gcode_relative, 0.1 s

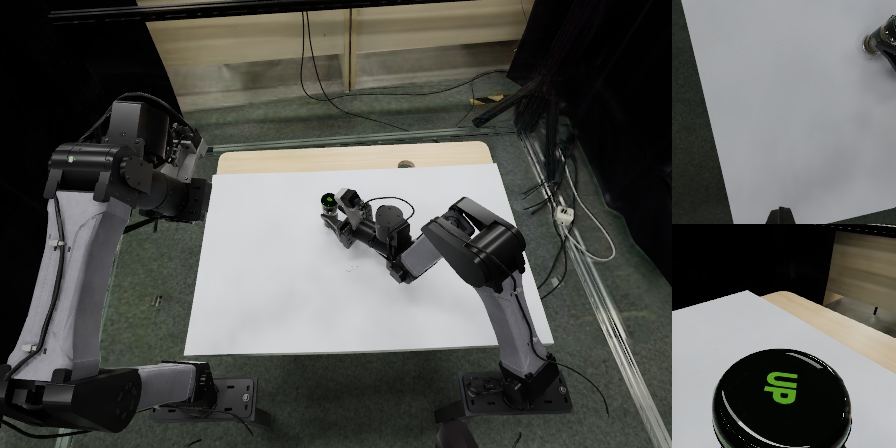R 409 49 59, 63 76 -15, 77 -63 2, 42. L 275 269 290, 38 -14 -91, -19 -98 7, 0. Camera -90 31 840, 51 1 -86, -2 -100 -2

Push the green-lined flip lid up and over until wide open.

T1 G91 G1 X0.0 Y0.0 Z0.0 A0.0 B0.0 C0.0 S0.0
T2 G91 G1 X1.1 Y-14.1 Z-4.1 A-0.4 B0.4 C-1.7 S0.0
